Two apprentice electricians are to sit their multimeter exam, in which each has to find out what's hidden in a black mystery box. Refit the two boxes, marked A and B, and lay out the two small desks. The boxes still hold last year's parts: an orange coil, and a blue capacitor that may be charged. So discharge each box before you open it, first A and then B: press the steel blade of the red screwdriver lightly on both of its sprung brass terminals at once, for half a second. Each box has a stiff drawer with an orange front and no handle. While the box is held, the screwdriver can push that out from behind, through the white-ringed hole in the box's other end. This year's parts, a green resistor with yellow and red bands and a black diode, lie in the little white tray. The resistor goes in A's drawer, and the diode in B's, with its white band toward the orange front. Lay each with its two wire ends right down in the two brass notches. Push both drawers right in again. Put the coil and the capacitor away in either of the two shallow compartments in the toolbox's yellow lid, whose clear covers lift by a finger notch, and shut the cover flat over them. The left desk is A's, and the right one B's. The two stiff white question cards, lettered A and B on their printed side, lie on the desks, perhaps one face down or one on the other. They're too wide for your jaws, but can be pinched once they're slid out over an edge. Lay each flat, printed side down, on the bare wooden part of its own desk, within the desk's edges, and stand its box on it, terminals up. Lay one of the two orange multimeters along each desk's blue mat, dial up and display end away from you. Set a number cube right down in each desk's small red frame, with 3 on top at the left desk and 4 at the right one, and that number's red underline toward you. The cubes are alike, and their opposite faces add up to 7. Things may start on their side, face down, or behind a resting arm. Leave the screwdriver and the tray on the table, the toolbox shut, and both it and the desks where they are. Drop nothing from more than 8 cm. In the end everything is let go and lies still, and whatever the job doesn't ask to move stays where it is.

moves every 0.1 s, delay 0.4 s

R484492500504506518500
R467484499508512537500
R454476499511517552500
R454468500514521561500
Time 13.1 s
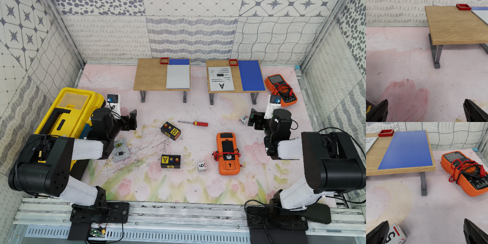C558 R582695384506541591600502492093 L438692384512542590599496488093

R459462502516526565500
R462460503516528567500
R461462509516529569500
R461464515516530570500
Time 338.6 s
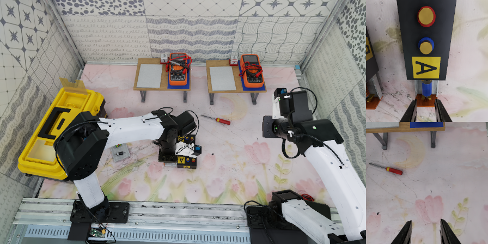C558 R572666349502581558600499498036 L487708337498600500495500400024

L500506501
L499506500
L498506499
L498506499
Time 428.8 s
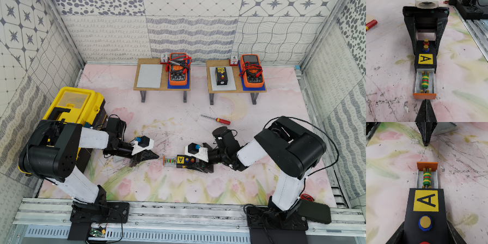C558 R503714335415552504503499600044 L474704337590543494495498400000

L507510506506502499500
L511503508507501499500
L513500507505501499500
L515499506503500499500
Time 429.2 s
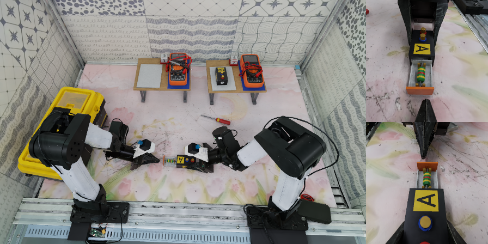C558 R503714335415552504503499600044 L474713335589544490492494400000

L517499506
L518499506
L520498506
L521498506
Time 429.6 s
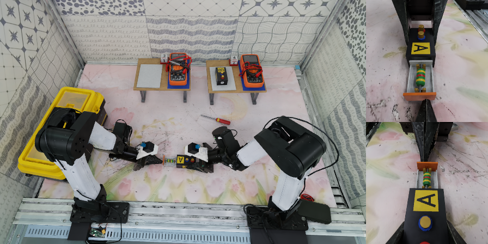C558 R503713335415552503503499600044 L478713336589544490490498401000

L521498506
L521498506502498499500
L521497506502497499500
L521496507502498499500
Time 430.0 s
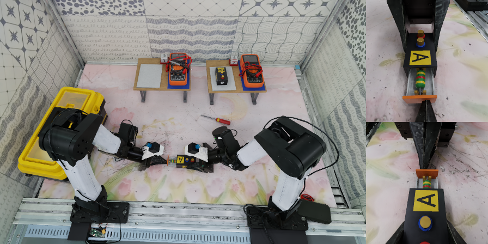C558 R503713335415552503503499600044 L484714335589544490490498401000

L521496507502498499500
L515496508502498498500
L510495508503498498500
L507494509503499498500
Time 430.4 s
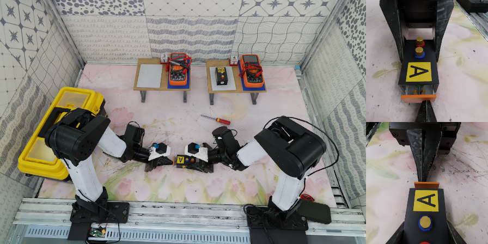C558 R503713335415552503503499600044 L489714335589545490490497401000

L506494508504499498500
L506494508505500498500
L506494508505500498500
L506494508505500498500
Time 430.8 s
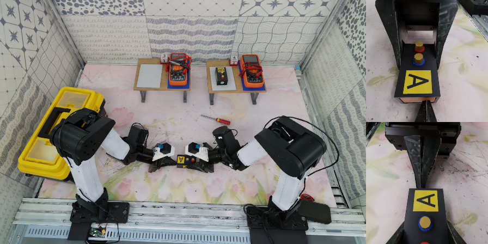C558 R503714335415552503504500600044 L491714334589545490492495400000

L506494508505500498500
L497495508505499498500
L488495508505497498500
L482495507505496498500
L478495505504496498500
R500500499501499500523 L485495503504498499500
R500500499501499500523 L492495502503500499500
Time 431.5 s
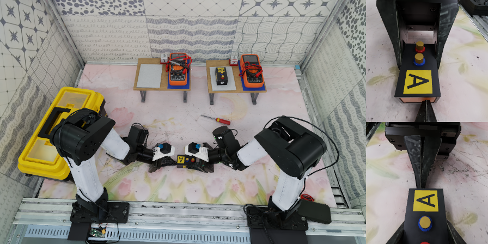C558 R503714335415552503504500600044 L490714335589544491493495400000

R500500499501499500521 L498495501503501499500
L499495501503501499500
L499495502
L499495502
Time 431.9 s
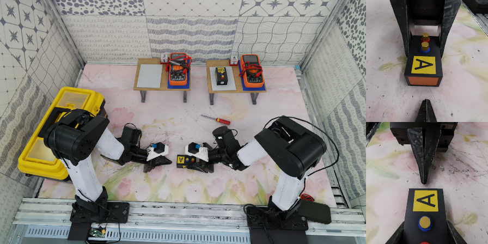C558 R503714335415553503503500600065 L485714335589544495496496400000

L499495503
L500495503
L500496502
L501497501
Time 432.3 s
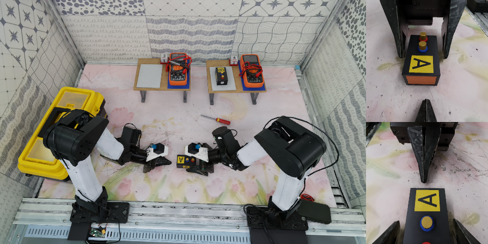C558 R503714335415553503503500600066 L485714335589545494495497400000

L501498501
hold
R504488502 L498488501
R507478503500501500500 L494478501
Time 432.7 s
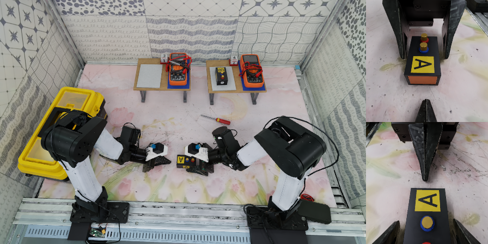C558 R503714335415553503503499600066 L485714336589544495495499400000

R510467503 L497470501500500500540
R511461503 L501468499499501502540
R518465503498506499500 L517478496497500508540
R524471502496510497500 L530488496496499514528
R534477504493518494500 L533497496495497517520
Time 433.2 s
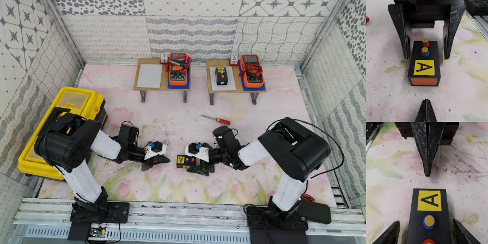C558 R504709335415552503502498600066 L484707337590543497496502400013

R542483506490525492500 L526502504496493517507
R550489508487532490500 L511505509497491513500
R554491510485536489500 L503505511498492509500
R562490512484542488500 L499504510499493506500
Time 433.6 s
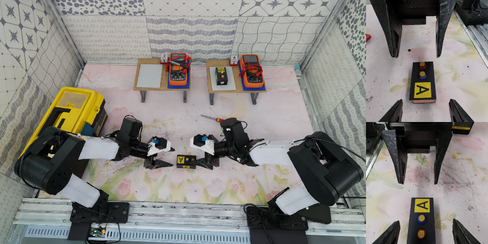C558 R509695337414550510508495600066 L492699333587549492489503401065

R569488513482547488500 L500501509500495504500
R578483515481553487500 L502500508501496502500
R584476518481558487500 L502499508501497502500
R588474517481560486500 L503498507
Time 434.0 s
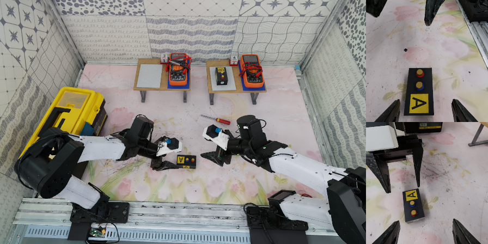C558 R525686340425556534542501591066 L494701333582557495494499400065

R591476514480562486500 L502498505
R585482509482557487500
R578486505484552488500 L500502499
R564492501487542490500 L500502498
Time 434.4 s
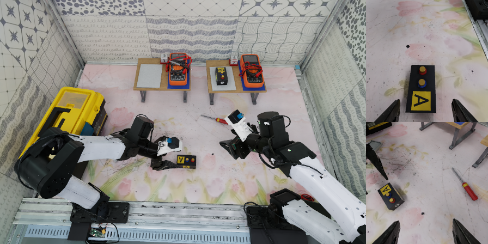C558 R543675346450566556578506563066 L495701335581558497497500400065

R553493499489534491500 L500501498
R537495496494523494500
R524496496497515495500
R516497495499510496500
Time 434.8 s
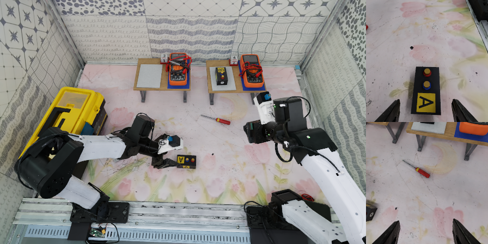C558 R563668350485578561598504518066 L495700336581558498497500400065

R512496497500507497500
R511495499501506497500
R510494500502506498500
R508494500502505498500
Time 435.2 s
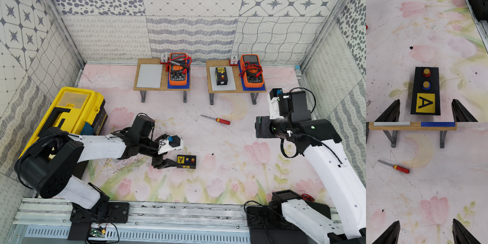C558 R570668349497582557600501504066 L495700336581558498497500400065

R506495500502504499500
R504496500
R502498500
hold
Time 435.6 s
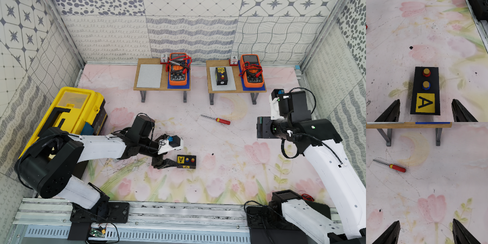C558 R572667349501582557600499500066 L495700336581558498497500400065

hold
hold
L504507500500503500500
L509514501500505500500
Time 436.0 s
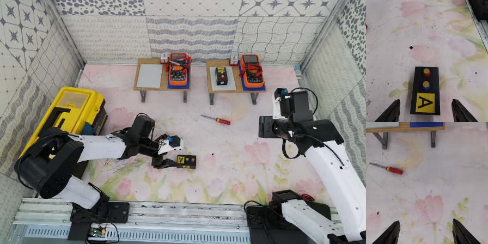C558 R572666348502581558600499498066 L495700336581558498497500400065

L512521501500505500500
L515520504502504498500
L515514507504502496500
L515511508505501496500
L511504507505501496500
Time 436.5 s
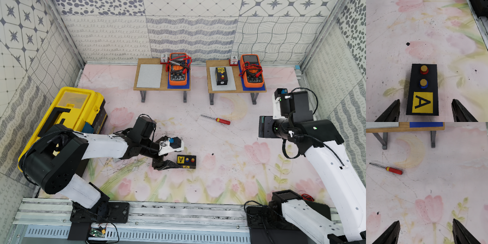C558 R572666348502581558600499498066 L495706334579561494495496400065

L508500506504500497500
L504497506503499497500
L503498505
L502500503
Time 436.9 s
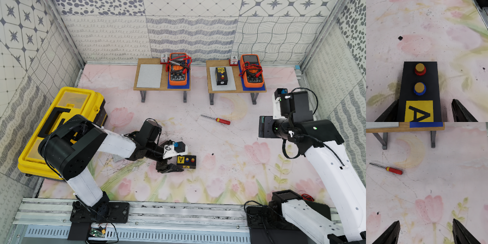C558 R572666348502581558600499498066 L499712334580560492492497400065

L501501502
hold
hold
L499501499500500500460
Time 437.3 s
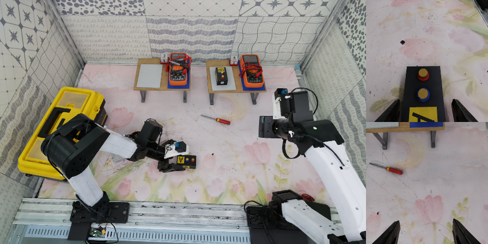C558 R572666348502581558600499498066 L500711335581559494493500400065

L499501499500500500460
L500501500500500500460
L500500500500500501460
L500500500500500501460
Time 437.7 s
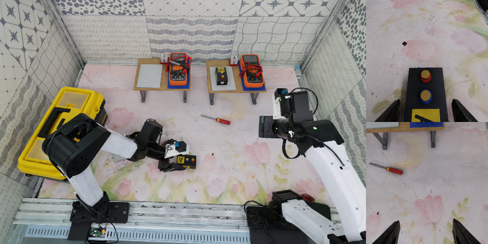C558 R572666349502581558600499498066 L500711336581558494493500400046

L500500500500500501460
hold
hold
hold
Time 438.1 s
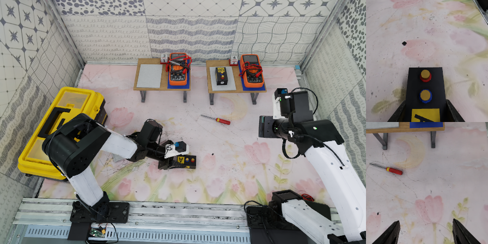C558 R572666349502581558600499498066 L500711336581558494493500400044

hold
L497484503500498500490
L495468507500496500490
L483457529500483500490
L474449552502470498490
L464450570503460497490
L460453574502455497490
L459452575502454497490
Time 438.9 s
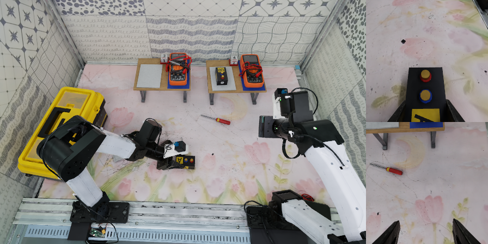C558 R572666349502581558600499498066 L498706336580560496496498400044

L459449578503453496490
L456446580504452496490
L454444580505451496490
L451444579506450496490
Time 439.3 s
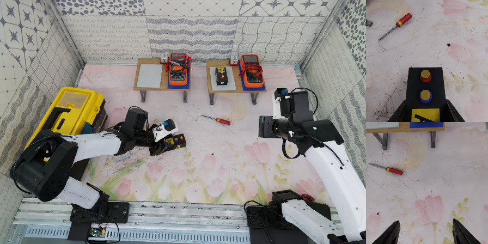C558 R572666349502581558600499498066 L487696355573562529537499407044

L450444578506450496490
L449449578506450496490
L448453577505451497490
L455459575505456497490
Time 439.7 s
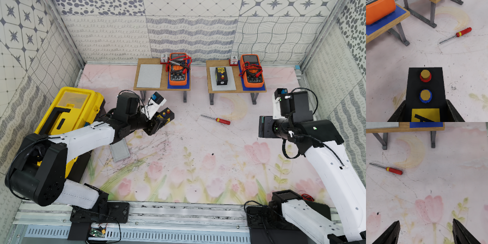C558 R572666349502581558600499498066 L475683377553562559575500433044

L461462572505462497490
L473471570505472498490
L483478567505479498490
L489498553505487499490
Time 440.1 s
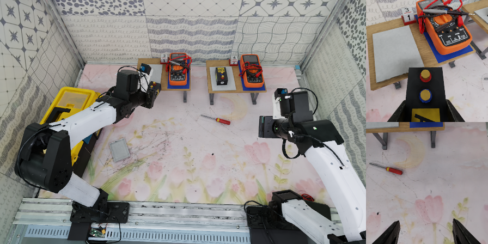C558 R572666349502581558600499498066 L464671403519561577597500476044

L493513539506491499490
L492521524506494499490
L493517521508495498490
L492508518510495498490
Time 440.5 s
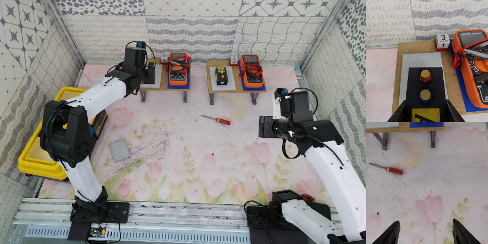C558 R572666349502581558600499498066 L462671421506562578600501492044

L492502517511495497490
L493499516511496498490
L492502514509496498490
L492501512507496499490
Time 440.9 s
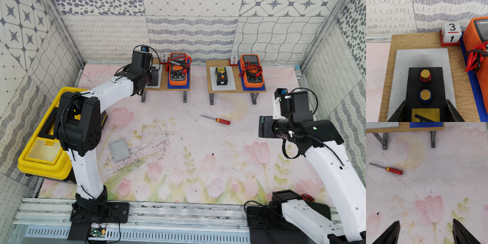C558 R572666349502581558600499498066 L462682423504565576600501494044

L492501510506496499490
L492500508505497499490
L492500507504497499490
L492500507503497500490
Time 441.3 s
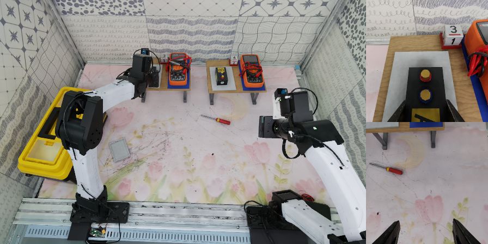C558 R572666349502581558600499498066 L463683424504560580600500494044

L492500507503497500490
L492500506503497500522
L493500504502497500522
L495500502501498500521
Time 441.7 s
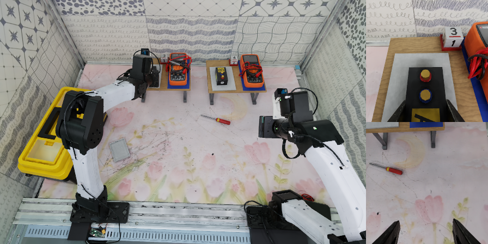C558 R572666349502581558600499498066 L463683425504559580600500495044

hold
L502500499
L502501499
L502501499
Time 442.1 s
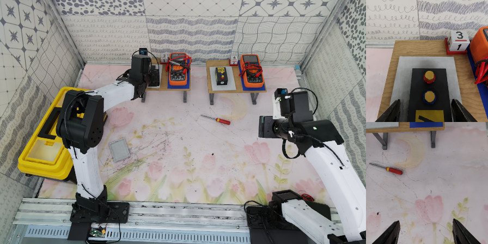C558 R572666349502581558600499498066 L460683427502557582600500498065

L502501499
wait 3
L502490496
L503479492
L503469489
L503455488
L497446475502501499500
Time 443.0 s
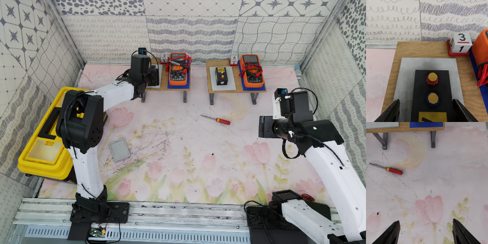C558 R572666349502581558600499498066 L460683427502557582600499498065

L490444463502500498500
L482454443498500499500
L478472429493500499500
L476487422489501500500
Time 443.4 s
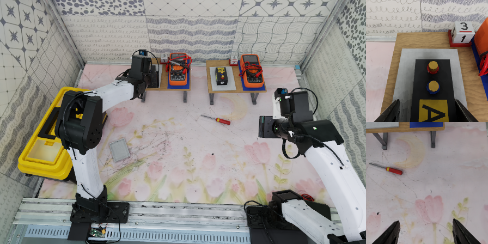C558 R572666349502581558600499498066 L460681423501562579600501498065

L476493420487501500500
L477493418487502499500
L476493417487501499500
L475495415486501499500
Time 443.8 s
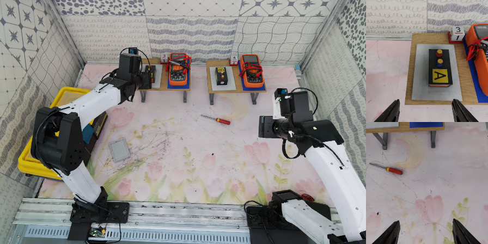C558 R572666349502581558600499498066 L453670404501564577600500498065

L475497414485501499500
L478501421485501500500
L481503428486502500500
L486506442487502500500
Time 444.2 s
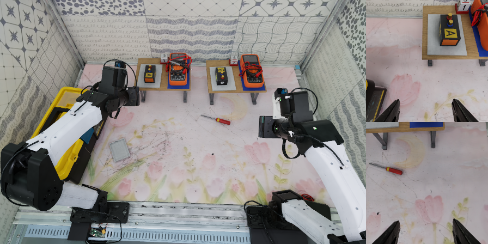C558 R572666349502581558600499498066 L445666381501571570600500498065

L488507452489502500500
L494507468491502500500
L498505479494503500500
L500503487496503500500
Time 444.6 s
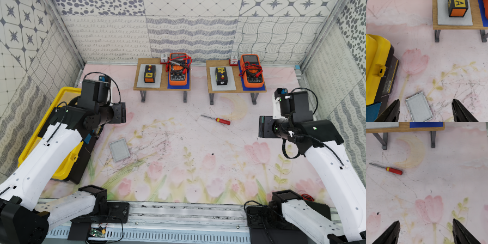C558 R572666349502581558600499498066 L437664361501578563600500499065

L500501491498503500500
L500500493
L500499493
L500499494
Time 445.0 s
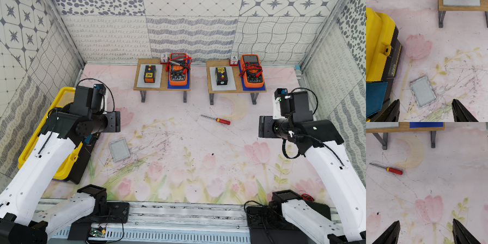C558 R572666349502581558600499498066 L435666355501581558600500499065

L500499496
hold
hold
hold
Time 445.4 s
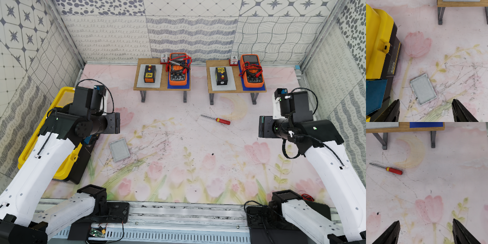C558 R572666349502581558600499498066 L435665353502582557600500497065

hold
hold
hold
hold
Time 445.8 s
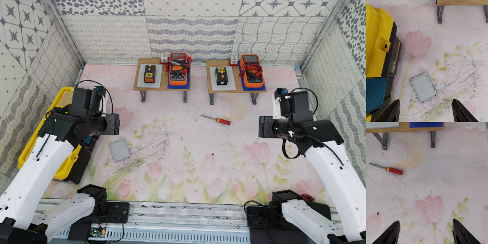C558 R572666349502581558600499498066 L435666353502582557600500497065

hold
hold
hold
hold
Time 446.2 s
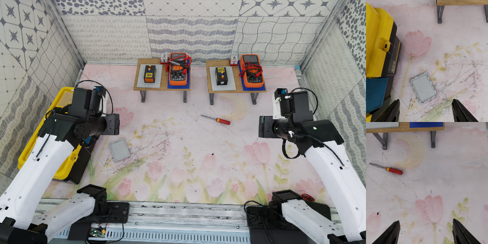C558 R572666349502581558600499498066 L435666353502582557600500497065

hold
hold
hold
hold
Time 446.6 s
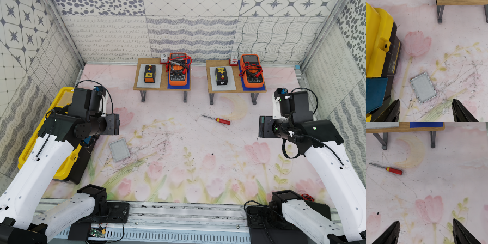C558 R572666349502581558600499498066 L435666353502582557600500497065

done
